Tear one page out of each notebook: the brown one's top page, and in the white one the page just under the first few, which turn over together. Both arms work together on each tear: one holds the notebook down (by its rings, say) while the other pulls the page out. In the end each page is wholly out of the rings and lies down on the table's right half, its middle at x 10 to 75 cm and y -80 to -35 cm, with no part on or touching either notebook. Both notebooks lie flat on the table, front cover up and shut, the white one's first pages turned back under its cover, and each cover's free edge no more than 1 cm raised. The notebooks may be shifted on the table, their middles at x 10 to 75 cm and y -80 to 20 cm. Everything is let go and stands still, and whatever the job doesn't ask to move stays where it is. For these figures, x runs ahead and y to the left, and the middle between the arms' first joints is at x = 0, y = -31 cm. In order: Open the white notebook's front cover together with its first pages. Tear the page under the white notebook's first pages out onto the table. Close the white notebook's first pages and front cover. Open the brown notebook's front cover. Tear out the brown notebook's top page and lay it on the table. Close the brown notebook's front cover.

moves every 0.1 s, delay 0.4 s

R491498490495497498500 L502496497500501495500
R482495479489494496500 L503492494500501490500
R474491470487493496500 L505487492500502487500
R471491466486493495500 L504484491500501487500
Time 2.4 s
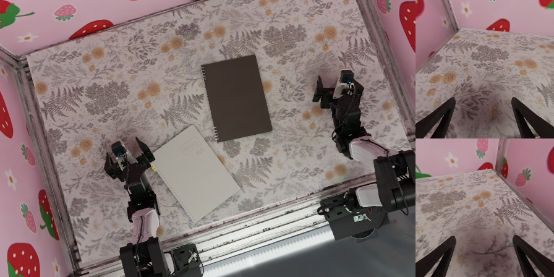C583 R601842335501548588600500499096 L437842284460550576588499547096

R475497464485496494500 L506485491499502487500
R487506471486499494500 L505492493498501490500
R490505471487500494500 L505493492498501489500
R488502470487500494500 L506493491498501489500
R479496466488498495500 L505488490499501488500
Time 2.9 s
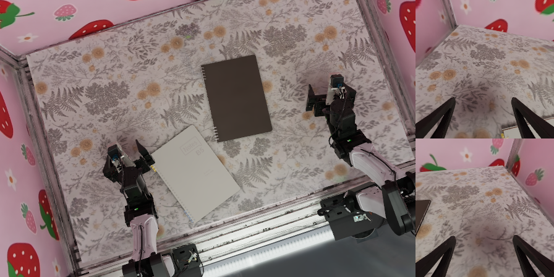C583 R590837326492557582599497511096 L438837281467554577588489545096

R486494476492500496500 L504487494500501491500
R489497474491501495500 L504488494500501491500
R488499471490501494500 L506489491499501490500
R480495466489499494500 L506487489500501488500
R487494475492500496500 L504487493501501491500
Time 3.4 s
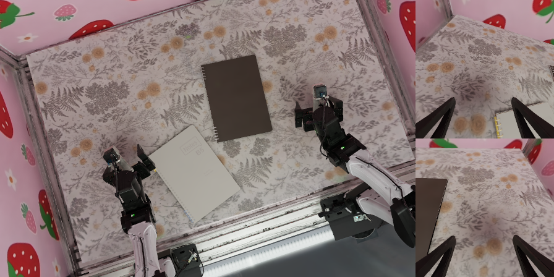C583 R580837313490570571598494520096 L440834277476560577587478544096

R490497475492502495495 L505488493500502491500
R490500471490501494495 L507489491499502490500
R481499466489499493500 L507486489500502489500
R488499476492500494500 L506486492501501491500
R490502475492501493500 L507488492501502491500
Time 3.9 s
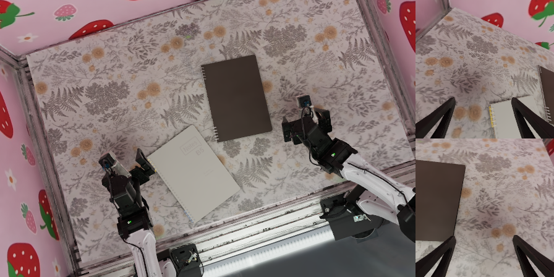C583 R572836304488577562597494525094 L442831273483562576585470544096

R490503472491500493500 L508489490500502490500
R481502466489498493500 L508487488500502488500
R488500476492499494500 L506487492501501491500
R488502474491500494500 L507487492501502491500
R487504470490499494500 L509489490500502490500
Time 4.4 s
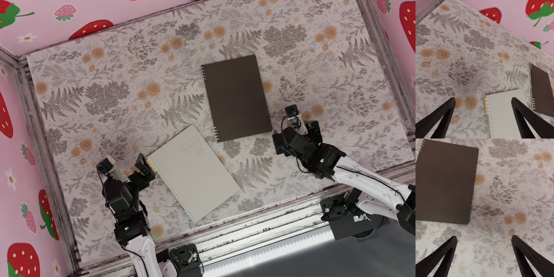C583 R563836292489585552594493532092 L444829269491565576581461543096

R479505463488497494500 L509487487500502489500
R486504473491498495500 L507487491501502491500
R487505473490499494500 L508488490501502491500
R486505470490498493500 L510489489500503490500
R478506464488496493500 L510487487500503489500
